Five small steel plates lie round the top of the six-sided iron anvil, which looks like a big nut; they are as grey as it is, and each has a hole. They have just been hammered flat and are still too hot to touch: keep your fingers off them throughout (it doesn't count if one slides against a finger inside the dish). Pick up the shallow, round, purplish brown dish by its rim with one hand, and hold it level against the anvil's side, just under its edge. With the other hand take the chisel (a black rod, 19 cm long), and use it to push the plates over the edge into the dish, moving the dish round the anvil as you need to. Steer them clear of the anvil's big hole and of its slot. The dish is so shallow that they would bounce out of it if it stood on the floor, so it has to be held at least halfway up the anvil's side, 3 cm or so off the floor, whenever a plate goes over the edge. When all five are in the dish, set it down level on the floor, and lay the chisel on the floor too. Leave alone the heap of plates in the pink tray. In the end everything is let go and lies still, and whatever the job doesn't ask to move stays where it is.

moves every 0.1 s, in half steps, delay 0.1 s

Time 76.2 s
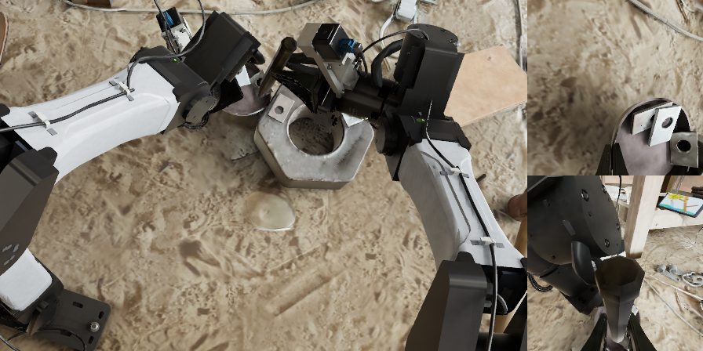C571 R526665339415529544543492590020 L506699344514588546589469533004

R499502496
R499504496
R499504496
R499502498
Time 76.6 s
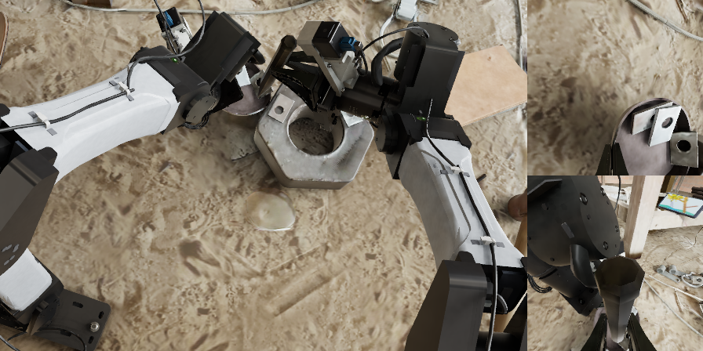C571 R526665338415529544543493590020 L506699344514588546589469533004

R499502498
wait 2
R499492496502500499490
R498482492506500500490
R502468483510502499490
R506454476514502498490
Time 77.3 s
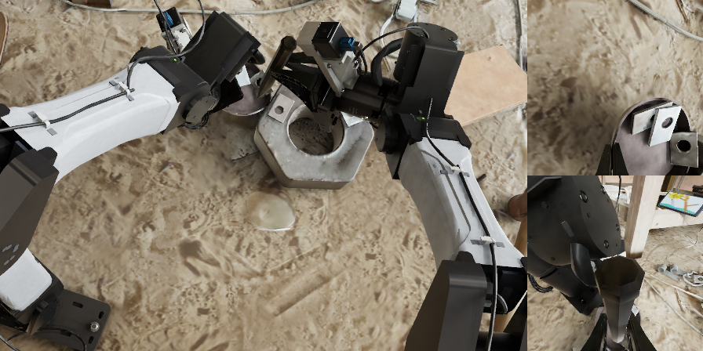C571 R526665338415529544543493590020 L506699344514588546589469533004

R533458460512512499490
R558468447508520500490
R567490447504522499490
R573506454498524501490
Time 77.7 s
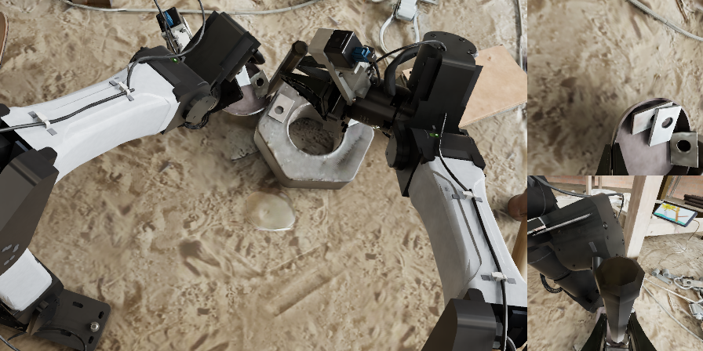C571 R532659333418527550549487586020 L506699344514588546589469533004

R565514456496522501490
R557514458496520501490
R544510463498516501490
R527516476496510501490
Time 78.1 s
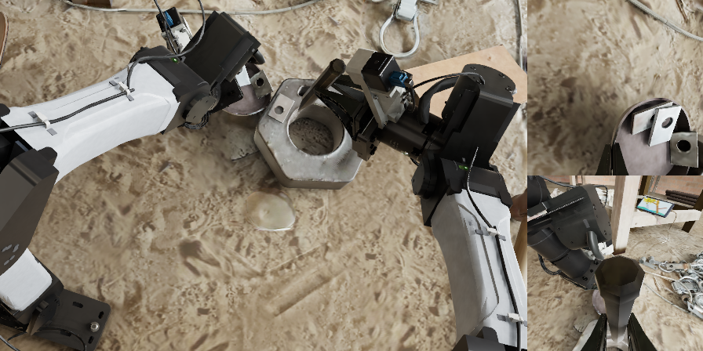C571 R541660329423527558557488581020 L506699344514588546589469533004

R515526486492504502490
R508526490492502502490
R502528493492500502490
R498528499492498502490
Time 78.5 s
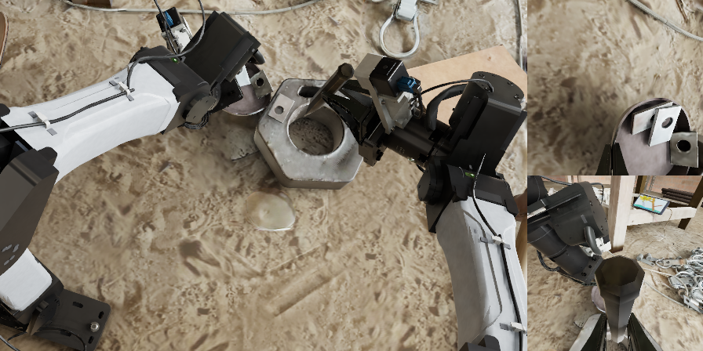C571 R542661329424528559558489580020 L506699344514588546589469533004

R494530502492498502490
R496522501494498502490
R492516502496496501490
R489510505
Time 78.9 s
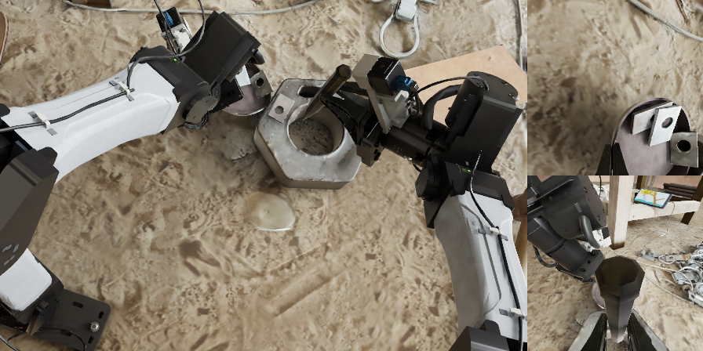C571 R542664329424529557558493581020 L506699344514588546589469533004

R489506505
R495500503
R499496504
R501496504
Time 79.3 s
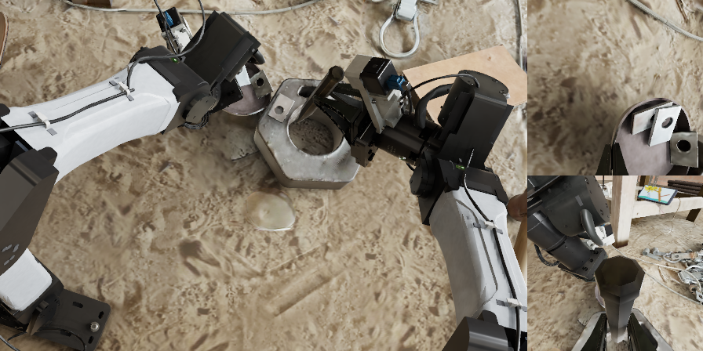C571 R540666329422530556557494582020 L506699344514588546589469533004

R501496504
R501496504
R501496502
hold
hold
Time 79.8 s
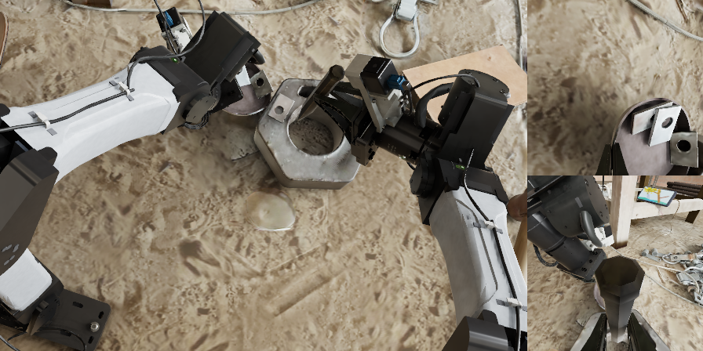C571 R540665330423529556557493582020 L506699344514588546589469533004

hold
R499500502498498501490
R497500503
R492502502
R490504501498496501490
R490506503
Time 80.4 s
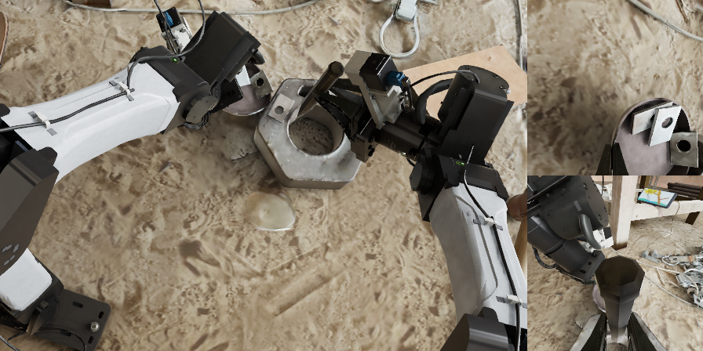C571 R539665331422529555556493583020 L506699344514588546589469533004

R491504504498496501490
R488504503
R487502506500496500490
R483502507498494501490
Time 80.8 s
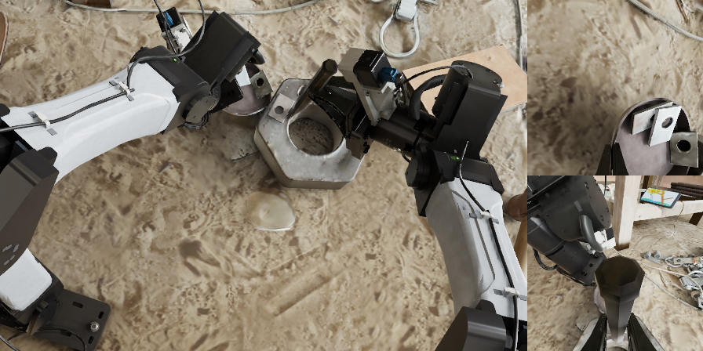C571 R538665331421529554554493584020 L506699344514588546589469533004

R484500508
R484500508500494500490
R481502507498494501490
R482504509498494501490
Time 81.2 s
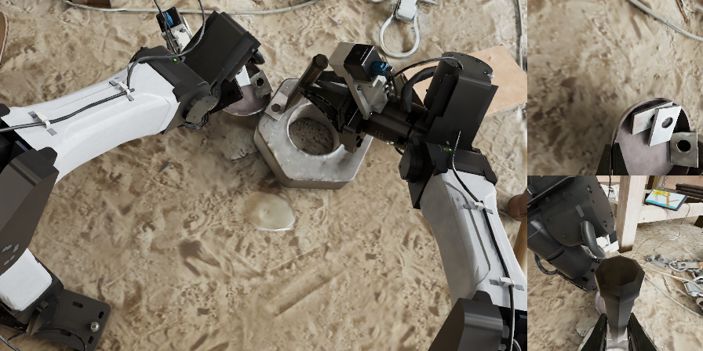C571 R535665333419529551551492585020 L506699344514588546589469533004

R481504507498494501490
R482504509498494501490
R482504509498494501490
R480506510498494501490
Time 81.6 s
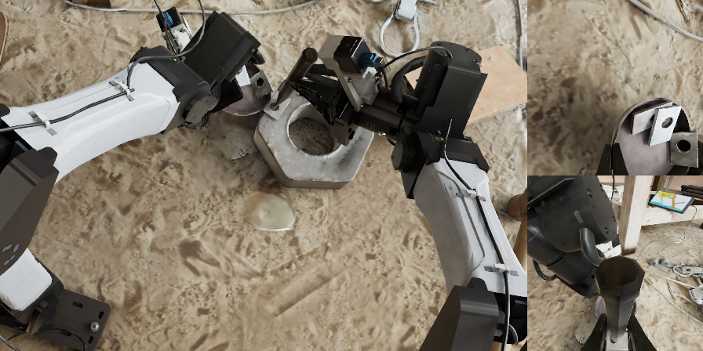C571 R532664335417529548548492587020 L506699344514588546589469533004

R480510510498494501490
R484510508496494501490
R486512508
R485510506496496501490
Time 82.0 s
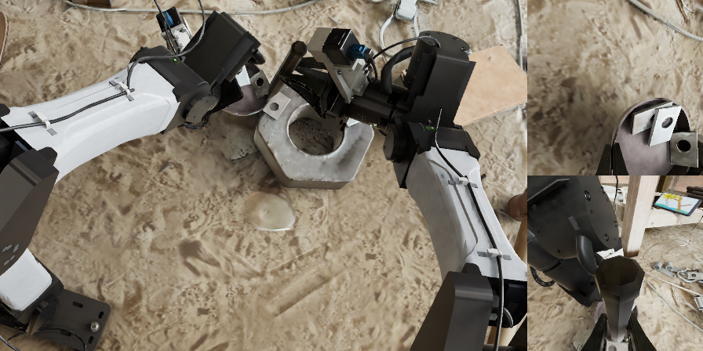C571 R529665337416529546546493589020 L506699344514588546589469533004

R485506506
R487502507500496500490
R491498504
R494498502
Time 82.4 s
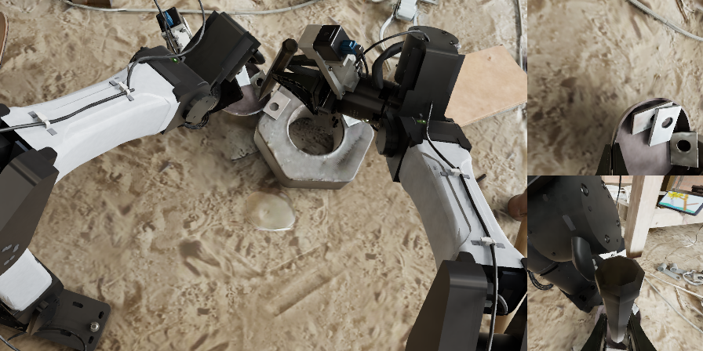C571 R526666338415529544544493590020 L506699344514588546589469533004

hold
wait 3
R499490496502500499490
R500480492504500499490
R504466484508502500490
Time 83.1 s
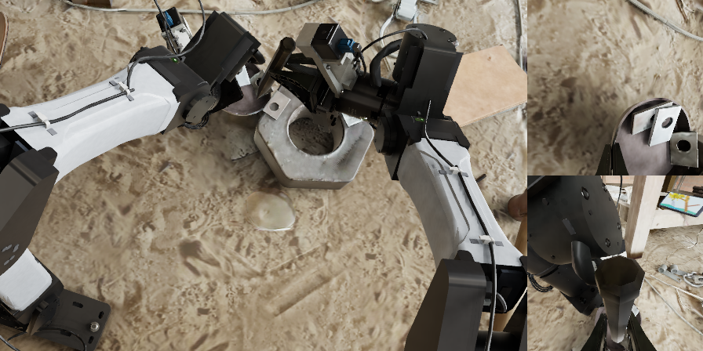C571 R526666338415529543543493590020 L506699344514588546589469533004

R508450475514504498490
R533452462514514498490
R555466450510524499490
R567492449502528499490
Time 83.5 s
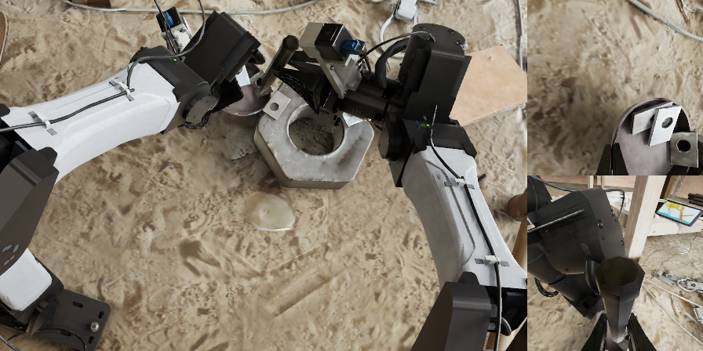C571 R529658334417526550548486587020 L506699344514588546589469533004

R566520460492528502490
R554530471490524501490
R541530475490518501490
R523526486490512501490
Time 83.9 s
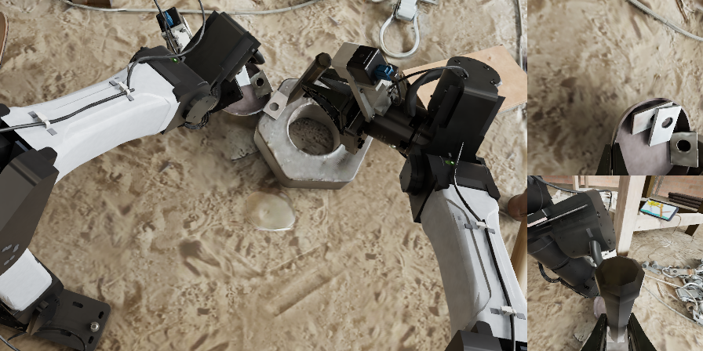C571 R537660331422527557556488582020 L506699344514588546589469533004

R508524492492506502490
R501526496492504502490
R501528498492502502490
R500532500490502501490
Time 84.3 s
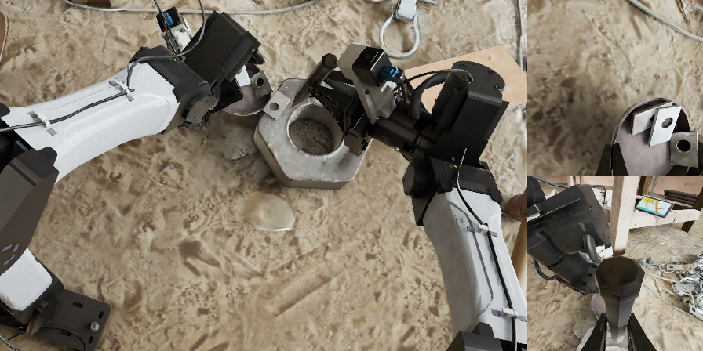C571 R537660331423527558557489581020 L506699344514588546589469533004

R496534501490500501490
R493528504492498500490
R492520502494498500490
R495514503
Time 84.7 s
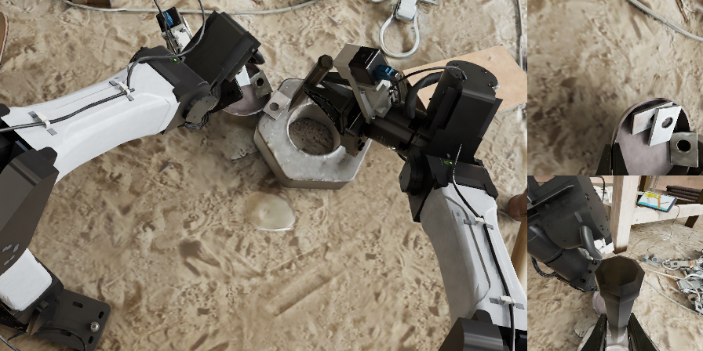C571 R536664332422529556556493582020 L506699344514588546589469533004

R497506503
R499504504
R501502504
R503502503
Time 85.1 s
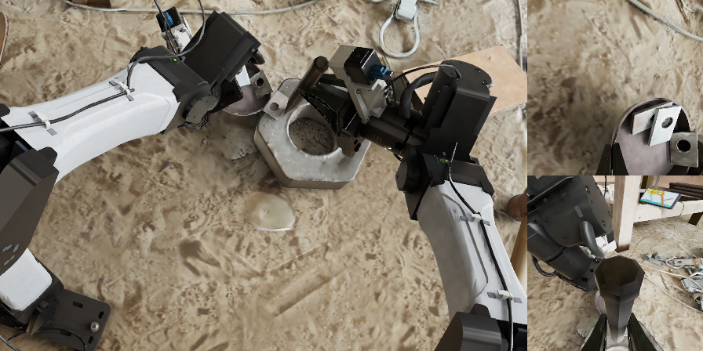C571 R536665332422529555556494583020 L506699344514588546589469533004

R503502503
R503502503
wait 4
R500500500
R498500501
R496500501
R494500502
R492500502500498500490
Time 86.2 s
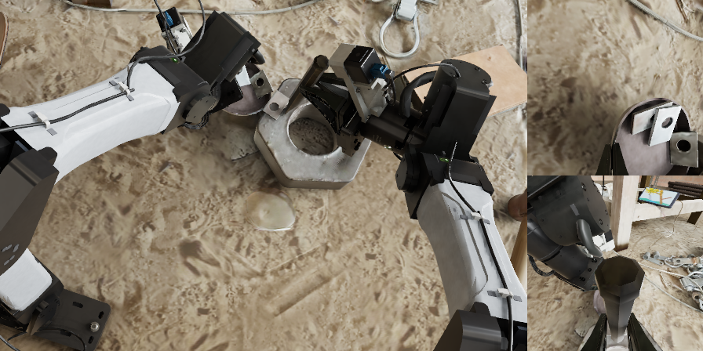C571 R536665333422530556556493582020 L506699344514588546589469533004

R493502504
R493500504498496501490
R490500503
R488498503
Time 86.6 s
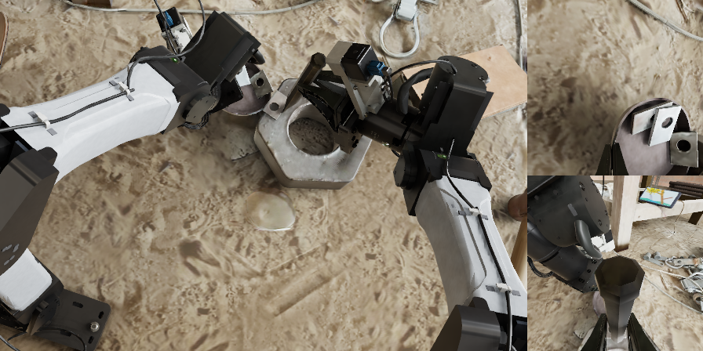C571 R535665334422530555556493583020 L506699344514588546589469533004

R488500501501496502490
R490502503
R490502503
R488500501499496502490
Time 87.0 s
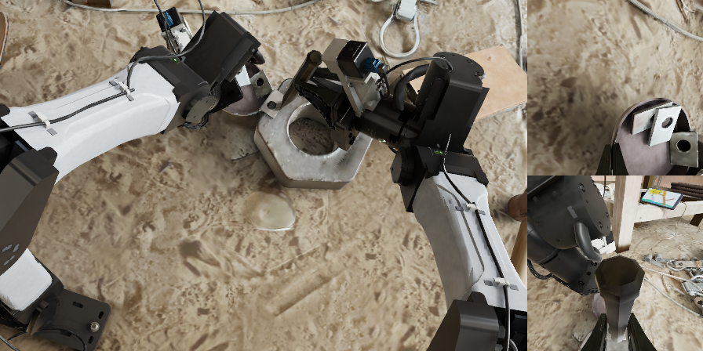C571 R534665334421529554554492584020 L506699344514588546589469533004

R488498501
R488498503
R490498503498496501490
R490498503
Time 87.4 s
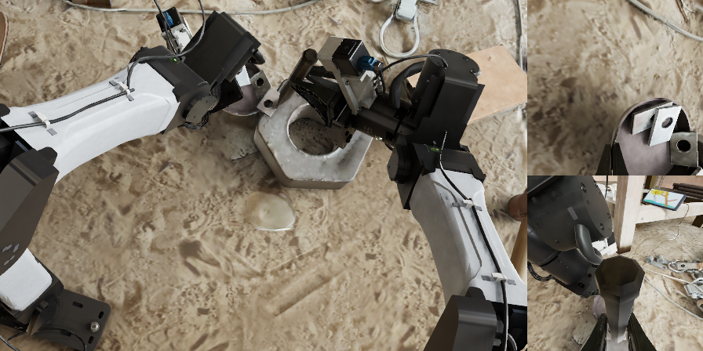C571 R532665335420529553553492584020 L506699344514588546589469533004

R490498503
R486502502499496502490
R485504504499494502490
R481506507498494501490
